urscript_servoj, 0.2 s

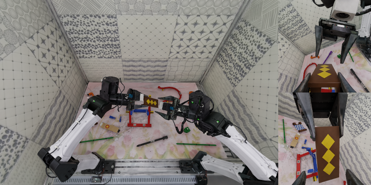R joints 41 58 71 -32 -19 -43, 217 -49 372, 46 83 -32, 80 -23 56, 67. L joints -31 74 84 -35 51 48, 224 24 400, 8 -96 -25, -89 4 -46, 46. Camera -118 57 881, 64 -1 -77, 0 -100 0
servoj([0.7096, 1.0048, 1.2318, -0.5532, -0.3389, -0.7529]) # right
rq_move(70) # right
servoj([-0.5491, 1.2868, 1.4625, -0.6049, 0.8911, 0.8392]) # left
rq_move(127) # left

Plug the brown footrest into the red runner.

servoj([0.7227, 1.0110, 1.2516, -0.5451, -0.3186, -0.7701]) # right
rq_move(67) # right
servoj([-0.5514, 1.2832, 1.4608, -0.6027, 0.8896, 0.8325]) # left
rq_move(251) # left
